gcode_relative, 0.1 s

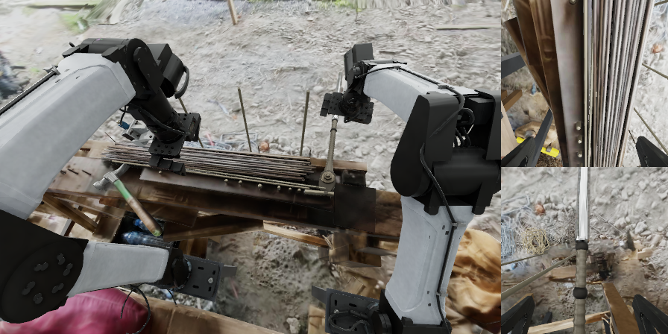R 537 -145 23, 36 -2 -93, -10 -99 -2, 93. L 257 240 156, -1 -1 -100, 100 1 -1, 94. Camera 54 2 563, 42 18 -89, 20 -97 -10

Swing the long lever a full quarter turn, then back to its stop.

T1 G91 G1 X-0.9 Y-0.2 Z-0.9 A0.0 B0.3 C0.0 S94.6
